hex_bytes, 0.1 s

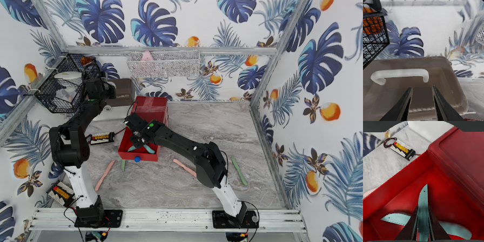R -211 695 445, -40 82 41, 70 -1 71, 18. L -409 624 746, -3 36 93, 100 0 3, 41. Camera 872, 0 78 63, 100 0 0

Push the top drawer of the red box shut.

7C38058327FB7FF7F8FFF8088048348057F48088C3
